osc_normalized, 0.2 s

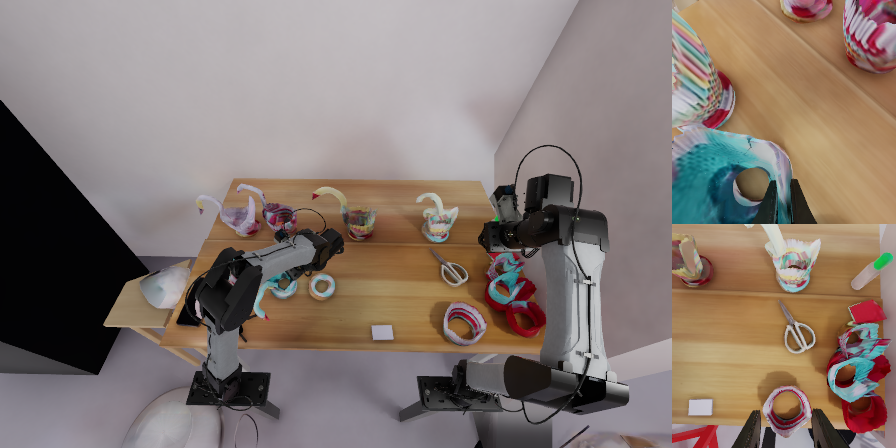R 283 -348 332, 51 2 -86, 4 -100 0, 36. L 343 179 103, 39 54 -75, 76 -64 -6, 10. Camera -120 24 881, 63 1 -78, 2 -100 1

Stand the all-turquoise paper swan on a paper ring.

[0.000, 0.000, 0.000, 0.000, 0.000, 0.000, 0.20, 0.000, 0.000, 0.000, 0.001, -0.002, 0.006, 0.84]
